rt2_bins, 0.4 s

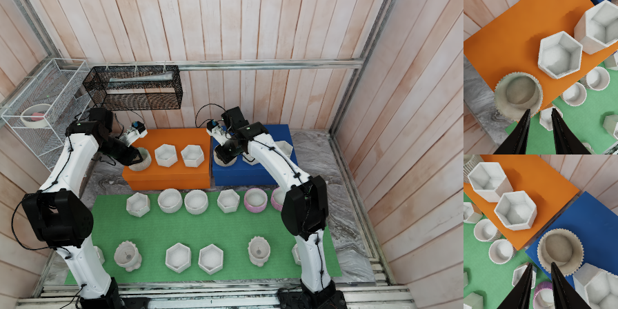R 458 -35 197, 40 41 -82, 71 -71 0, 29. L 452 277 196, 35 -29 -89, -62 -79 2, 29. Camera -120 -64 885, 64 -1 -77, -3 -100 -1

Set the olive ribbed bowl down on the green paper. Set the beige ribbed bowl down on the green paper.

0 134 136 115 128 128 128 171 135 124 115 128 128 128 170
